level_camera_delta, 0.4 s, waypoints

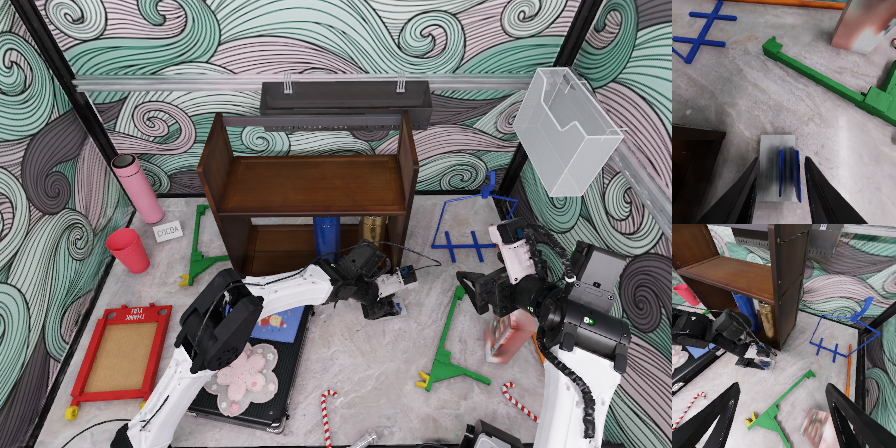R 251 566 384, -38 49 78, 90 -1 44, 89. L 127 834 465, 65 75 12, 17 1 -99, 47. Camera 880, -1 76 65, 100 1 0

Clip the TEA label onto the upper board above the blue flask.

R500500499500500500501 L499515497499499502453
